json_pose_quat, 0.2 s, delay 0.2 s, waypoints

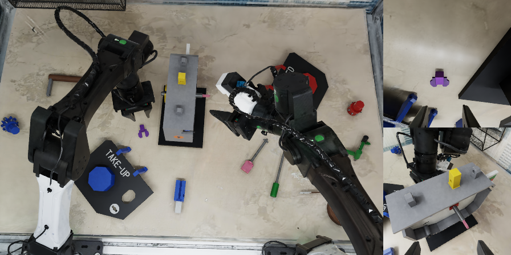R 329 -77 254, 44 73 -52, 86 -50 3, 57. L 359 128 71, -27 -12 -96, 29 -96 4, 31. Camera 33 -11 1002, 30 0 -95, 3 -100 1
{"right": {"position": [0.329, -0.077, 0.254], "rotation": [0.234, -0.752, -0.439, -0.432], "gripper": 0.057}, "left": {"position": [0.359, 0.128, 0.071], "rotation": [0.042, 0.979, 0.140, -0.142], "gripper": 0.031}}

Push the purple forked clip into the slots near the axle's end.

{"right": {"rotation": [0.234, -0.751, -0.439, -0.434], "gripper": 0.058}, "left": {"position": [0.357, 0.134, 0.062], "rotation": [0.013, 0.984, 0.123, -0.130], "gripper": 0.032}}
